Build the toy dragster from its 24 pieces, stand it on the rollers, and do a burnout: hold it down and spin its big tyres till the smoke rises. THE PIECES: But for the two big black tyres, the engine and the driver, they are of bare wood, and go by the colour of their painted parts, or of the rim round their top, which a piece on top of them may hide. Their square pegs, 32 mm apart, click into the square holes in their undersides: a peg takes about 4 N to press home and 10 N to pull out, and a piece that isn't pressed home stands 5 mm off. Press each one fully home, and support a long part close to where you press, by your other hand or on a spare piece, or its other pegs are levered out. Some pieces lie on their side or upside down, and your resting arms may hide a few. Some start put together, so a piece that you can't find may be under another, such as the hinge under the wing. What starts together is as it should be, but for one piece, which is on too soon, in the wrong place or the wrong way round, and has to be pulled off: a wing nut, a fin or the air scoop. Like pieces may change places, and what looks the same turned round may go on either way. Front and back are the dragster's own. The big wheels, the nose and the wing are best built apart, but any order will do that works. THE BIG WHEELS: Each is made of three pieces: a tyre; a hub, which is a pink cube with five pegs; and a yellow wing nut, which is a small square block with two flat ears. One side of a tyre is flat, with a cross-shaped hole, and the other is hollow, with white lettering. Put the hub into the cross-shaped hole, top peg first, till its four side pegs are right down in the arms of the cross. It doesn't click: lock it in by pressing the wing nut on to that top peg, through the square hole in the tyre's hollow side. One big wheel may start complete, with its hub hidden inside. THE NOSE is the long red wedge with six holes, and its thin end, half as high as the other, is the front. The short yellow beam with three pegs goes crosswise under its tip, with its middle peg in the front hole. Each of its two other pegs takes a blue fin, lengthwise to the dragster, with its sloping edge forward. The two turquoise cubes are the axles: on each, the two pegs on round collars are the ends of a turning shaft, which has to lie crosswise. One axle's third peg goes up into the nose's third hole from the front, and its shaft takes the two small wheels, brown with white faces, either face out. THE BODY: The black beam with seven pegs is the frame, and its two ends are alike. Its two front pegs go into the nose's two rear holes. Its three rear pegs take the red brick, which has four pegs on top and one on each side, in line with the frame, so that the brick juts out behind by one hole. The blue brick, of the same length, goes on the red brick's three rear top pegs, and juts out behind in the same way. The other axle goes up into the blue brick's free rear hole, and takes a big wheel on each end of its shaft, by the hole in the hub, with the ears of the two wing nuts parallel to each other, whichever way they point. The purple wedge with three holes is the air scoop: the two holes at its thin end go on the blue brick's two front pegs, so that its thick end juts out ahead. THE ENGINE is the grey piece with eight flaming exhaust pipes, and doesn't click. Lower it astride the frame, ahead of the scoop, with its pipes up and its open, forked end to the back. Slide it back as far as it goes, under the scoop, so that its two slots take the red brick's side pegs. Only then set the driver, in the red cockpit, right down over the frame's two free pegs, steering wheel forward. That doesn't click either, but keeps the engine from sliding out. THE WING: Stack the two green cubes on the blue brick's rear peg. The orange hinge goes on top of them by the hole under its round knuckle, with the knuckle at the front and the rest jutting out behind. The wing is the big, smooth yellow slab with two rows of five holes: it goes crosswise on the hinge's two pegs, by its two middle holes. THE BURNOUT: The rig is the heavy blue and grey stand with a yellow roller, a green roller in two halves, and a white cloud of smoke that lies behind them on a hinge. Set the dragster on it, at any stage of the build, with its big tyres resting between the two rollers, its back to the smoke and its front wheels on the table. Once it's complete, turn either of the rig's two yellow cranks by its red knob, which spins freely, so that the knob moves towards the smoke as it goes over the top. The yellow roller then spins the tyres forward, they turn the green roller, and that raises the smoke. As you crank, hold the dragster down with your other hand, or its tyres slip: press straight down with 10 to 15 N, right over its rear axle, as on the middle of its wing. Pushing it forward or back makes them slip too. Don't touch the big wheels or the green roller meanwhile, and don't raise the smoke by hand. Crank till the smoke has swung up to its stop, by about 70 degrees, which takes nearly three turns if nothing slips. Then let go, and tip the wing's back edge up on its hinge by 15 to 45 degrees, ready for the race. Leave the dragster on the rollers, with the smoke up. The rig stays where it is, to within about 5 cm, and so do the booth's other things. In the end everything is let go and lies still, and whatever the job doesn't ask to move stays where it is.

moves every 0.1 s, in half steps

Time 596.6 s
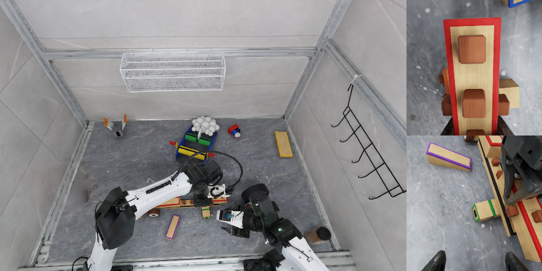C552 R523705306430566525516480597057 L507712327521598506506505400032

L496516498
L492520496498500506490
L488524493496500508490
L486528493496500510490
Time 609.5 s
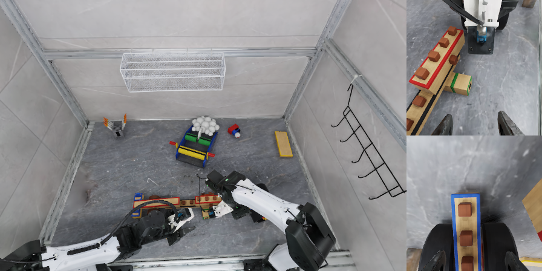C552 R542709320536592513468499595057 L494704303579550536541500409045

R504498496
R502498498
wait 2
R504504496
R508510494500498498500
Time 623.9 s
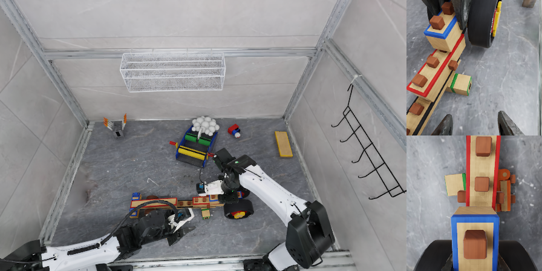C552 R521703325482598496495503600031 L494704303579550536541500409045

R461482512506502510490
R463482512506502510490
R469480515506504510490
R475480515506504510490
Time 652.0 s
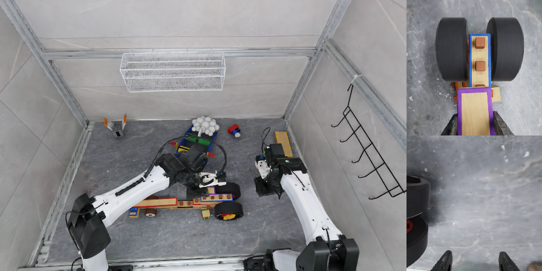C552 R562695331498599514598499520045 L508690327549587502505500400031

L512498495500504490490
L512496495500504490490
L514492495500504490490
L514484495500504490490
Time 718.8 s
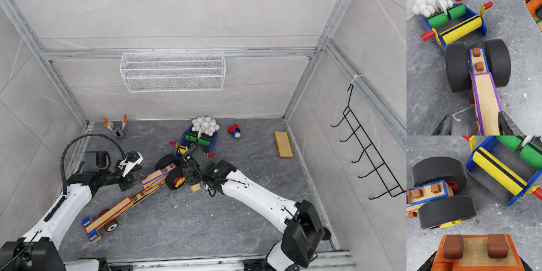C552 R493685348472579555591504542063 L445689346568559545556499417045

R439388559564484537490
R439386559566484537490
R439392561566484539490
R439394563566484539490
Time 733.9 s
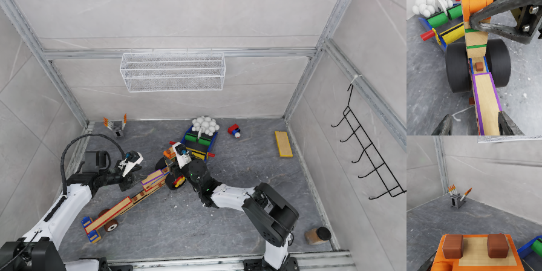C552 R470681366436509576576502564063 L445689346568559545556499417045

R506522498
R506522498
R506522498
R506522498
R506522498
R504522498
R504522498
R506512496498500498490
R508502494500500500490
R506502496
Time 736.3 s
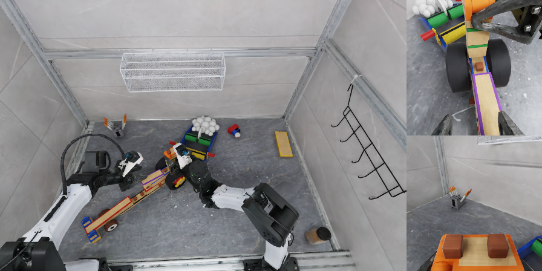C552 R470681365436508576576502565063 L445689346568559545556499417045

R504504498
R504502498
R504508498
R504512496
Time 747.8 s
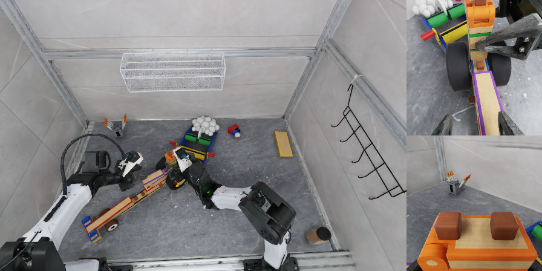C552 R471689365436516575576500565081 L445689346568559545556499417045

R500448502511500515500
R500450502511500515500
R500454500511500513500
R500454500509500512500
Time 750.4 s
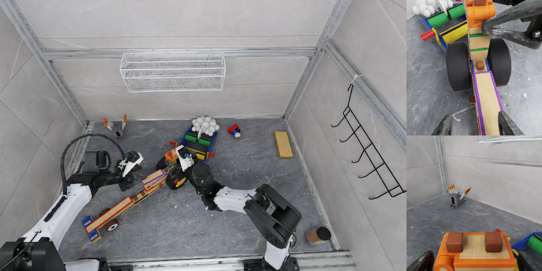C552 R475682362436508576576501565081 L445689346568559545556499417045

R559496431
R536500460
R511510484
R500522494
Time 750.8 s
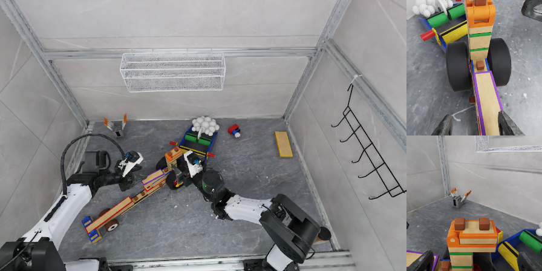C552 R480677356435504576576501565081 L445689346568559545556499417045

R500528496
R500528496
R500528496496502496500
R502528496
R500528496496502496500
R500530496494502496500
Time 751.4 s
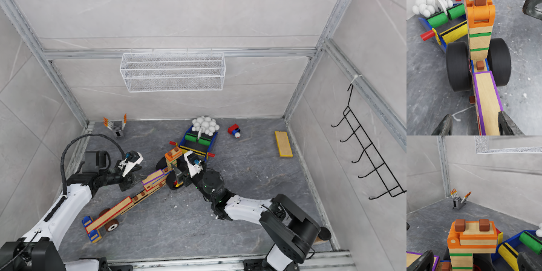C552 R480677356435503576576502565081 L445689346568559545556499417045

R500532496494502494500
R500532496494502494500
R500532496494502494500
R500532496494502494500
R500532498494502494500
R500530498494500496500
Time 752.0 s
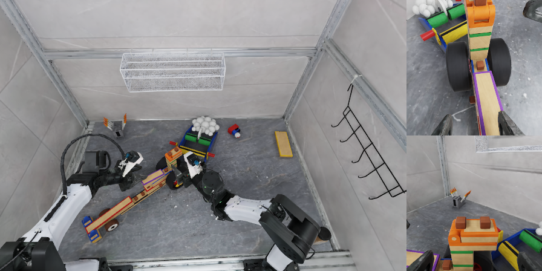C552 R480678355436504576576501564081 L445689346568559545556499417045

R500526500496500496500
R500524500
R500522502
R500522502
R498520502
R500522502
R500522502
R500522502
R498522502
R500522502
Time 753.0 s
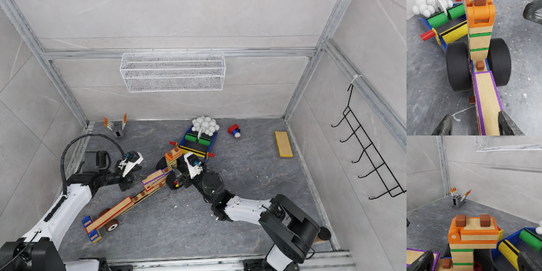C552 R481678355436505576577501564081 L445689346568559545556499417045

R500520502
R500518502
R500516502
R498516502
R498514500
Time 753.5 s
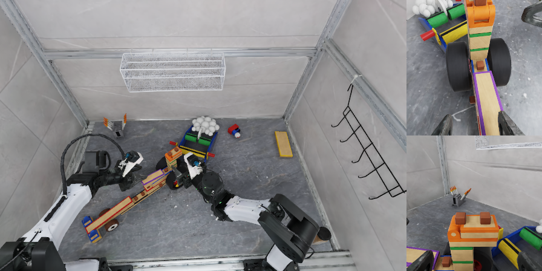C552 R481679355436505576577501564081 L445689346568559545556499417045

R500512502
R500512502
R500512502
R498512500
R500512500
R500510502
R500510502
R500510502
R498510500
R498510500
R500510502
R524526507486502495500 L510490498506498492500
R549544512476504493500 L520480497513496487500
R558550511470504493500 L524476495517496483500
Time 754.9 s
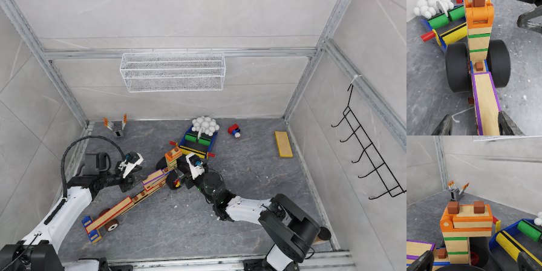C552 R485684356437511577578503563081 L446689345568556547557499418045

R569538515472508495500 L526470501519494481500
R569526517476508497500 L522470507519494479500
R577528519476510495500 L522470509519492477500
R555524513480506495500 L518474509515496481500
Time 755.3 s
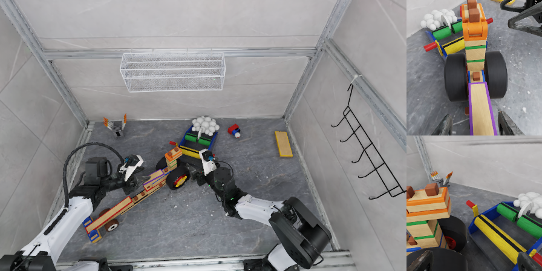C552 R497687361444520580583509556081 L448687345570548553561500420045

R556526511480506495500 L516472511515496483500
R560528511480506495500 L511472513515494485500
R575530515478508495500 L512476509515494485500
R558524511484506495500 L510478506513496489500
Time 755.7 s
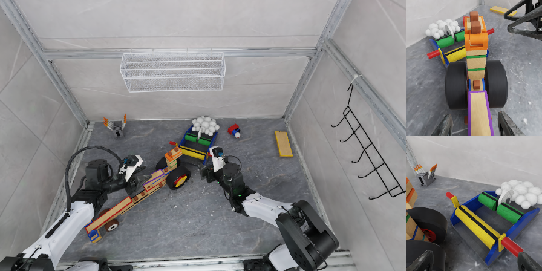C552 R508690365450527582586511549081 L450686345571541557563499422045

R553518512484504495500 L506478510512494491500
R557516517484504493500 L503478512512492491500
R569512523484506493500 L503482512512490491500
R579512528484508491500 L501484512512490493500
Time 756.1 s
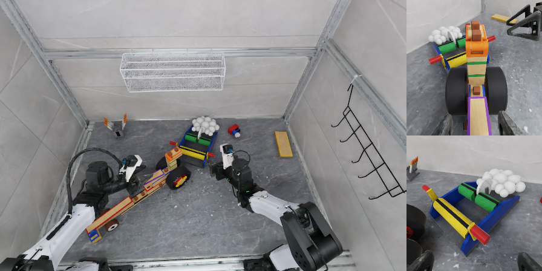C552 R519694368456535583590513542081 L451685346572536560565498424045

R571512525486504489500 L499484514512490495500
R567512527487502487500 L497482516512490497500
R545502520490498490500 L497484514510492496500
R545506522490500492500 L498486510510492496500
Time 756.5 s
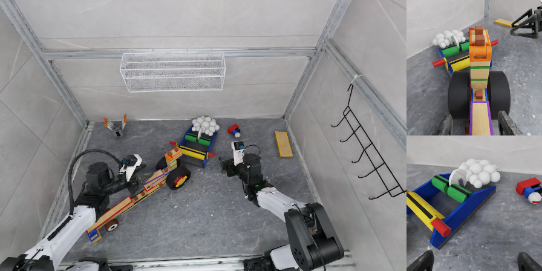C552 R531697372463542583593512536081 L451684347571533562567499425045

R551514522486500491500 L498488508510492496500
R567520529482504491500 L500488508510494496500
R549518522484502493500 L500486508510494496500
R547520520484502493500 L500488506506498496500
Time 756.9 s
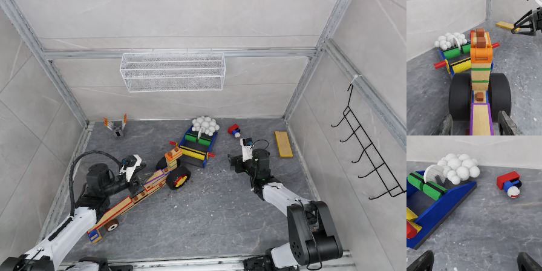C552 R542699376469547582595511530081 L451684347570531564568499426045

R553522520482502493500 L500494504504500496500
R567524529480504493500 L500498502502504496500
R551516522484502495500
R547518518484502495500
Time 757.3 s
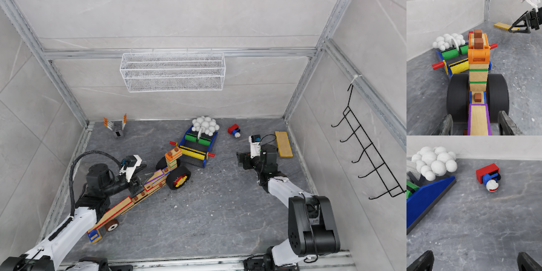C552 R553702380475553581597511523081 L452683347572531563566498425045

R551522518482502495500
R567524527480504495500
R553518520484502495500
R549520516484502495500
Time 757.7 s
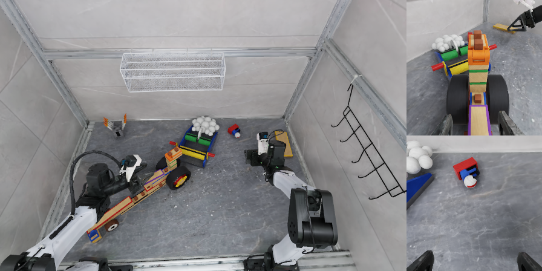C552 R563705384481559578598511516081 L452683347572530562566498425045

R551522516482502495500
R565524525480504495500
R553518516484502497500
R553520514482504495500 L500504498
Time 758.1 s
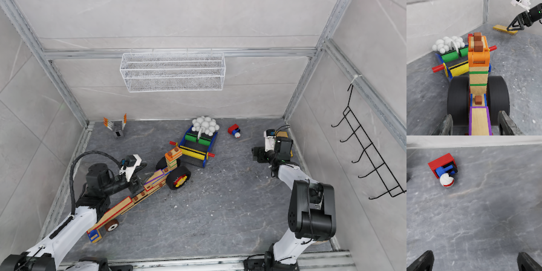C552 R573707388486564576599509510081 L452683347572529563566499425045

R553524512480504495500
R569526521478508493500
R563524515480508493500
R566526511480508491500
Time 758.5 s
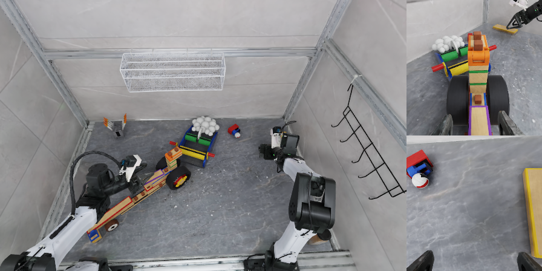C552 R583710392492569572600507504081 L452683347572529562566498425045

R570528511478508491500
R581530518476512491500
R562524509480508493500
R550518508484506493500
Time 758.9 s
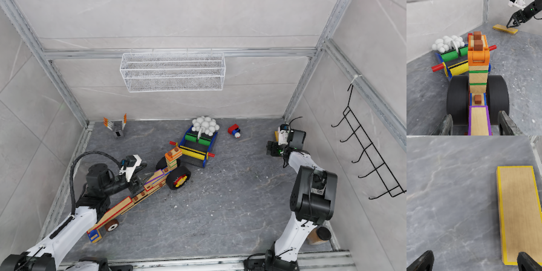C552 R594712396499573568600504497081 L452683347572529562566498425045

R542516510488502495500
R539512518490502496500
R541514518492502498500
R533514514492500498500
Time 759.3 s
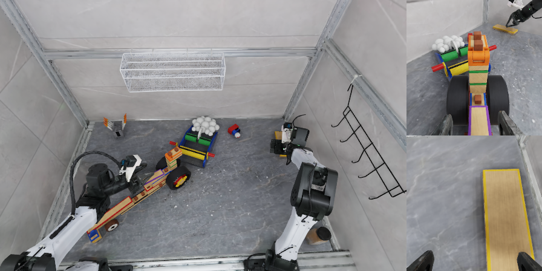C552 R599713400503574567600502494081 L452683347572529562566498425045

R526514511492500498500
R516512505492498500500
R512514505492498500500
R510516504492498500500
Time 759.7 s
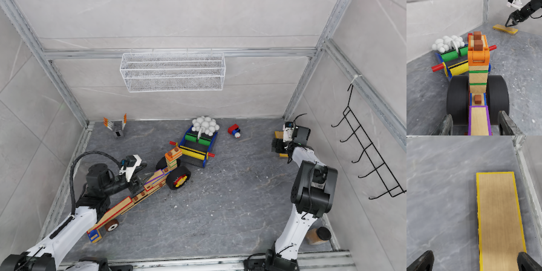C552 R602714402503574567600501494081 L452683347572529562566498425045

R510520506492498500500
R510518504492498500500
R510518504494498500500
R510516506494498500500
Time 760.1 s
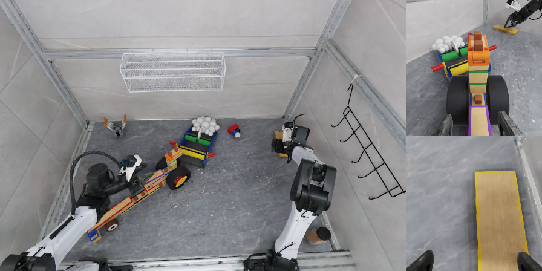C552 R602717403503575566600501494081 L452683347572529562566498425045

R510512504
R508508504
R508504502
R506502500
R506502500
R506504500
R506504500
R506504500
R506504500
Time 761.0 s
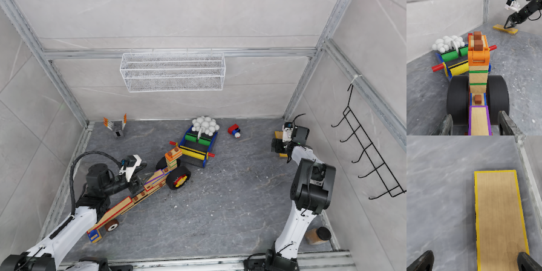C552 R603718403503575566600501494081 L452683347572529563566498425045

R506504500
R506504498
R502506494
R500506494
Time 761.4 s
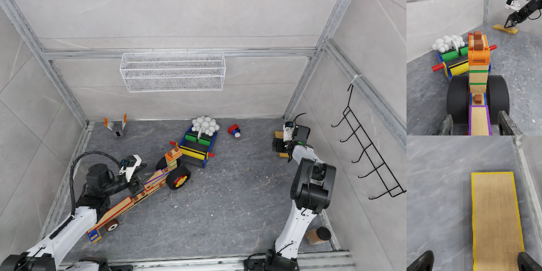C552 R604718404504575565600500494081 L452683347572529563566498425045

R498506496
R498504498
R498504498
R498502498
hold
R498502498
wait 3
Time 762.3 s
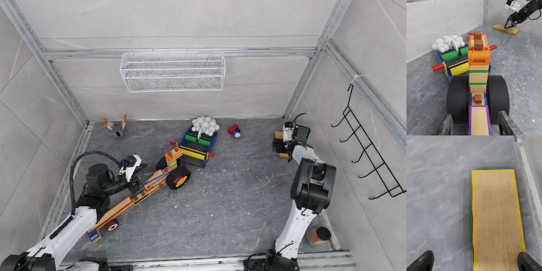C552 R604718403503576565600500494081 L452683347572529563566498425045

hold
hold
R506506506500502498500
R513510515500506494500
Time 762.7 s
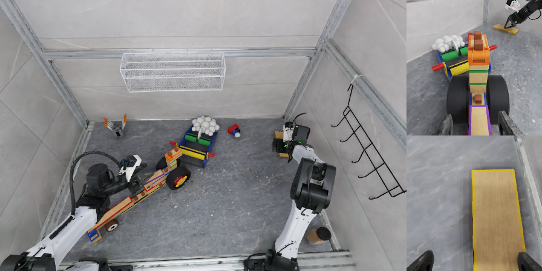C552 R604718404504576564600500494081 L452683347572529563566498425045

R513512513500506494500
R515510513502508494500
R513504515502508492500
R513500517504508492500
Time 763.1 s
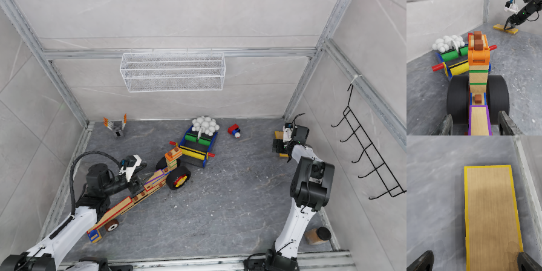C552 R606721404507577563600498492081 L452683347572529563566498425045

R513498519506508492500
R513498519506508494500
R511498519506508494500
R511496519506506494500
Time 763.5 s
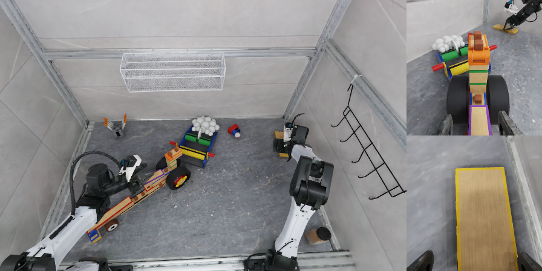C552 R608722406510577563599495490081 L452683347572529563566498425045

R507496516506506496500
R507494516506506496500
R505494514506506496500
R503492512506506498500
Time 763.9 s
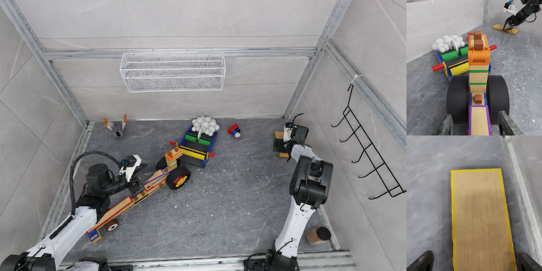C552 R609723406512577563599494489081 L452683347572529563566498425045

R501492512506504498500
R501492512506504498500
R501492512506504498500
R502492510506504498500
R500492510506504498500
R500492510506504498500
R500492510504504500500
